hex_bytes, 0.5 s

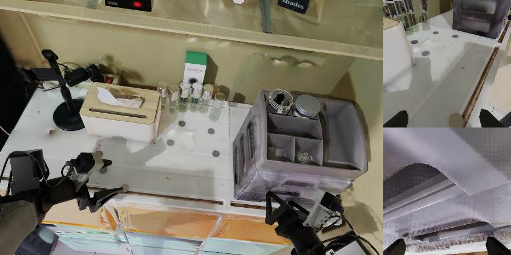R 305 629 219, -15 36 92, 85 53 -7, 87. L -127 636 266, 84 30 45, 47 -1 -88, 79. Camera 698, 10 82 56, 99 -12 0

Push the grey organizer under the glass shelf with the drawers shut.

94D798A2C80883E7900B6800800800800800800210
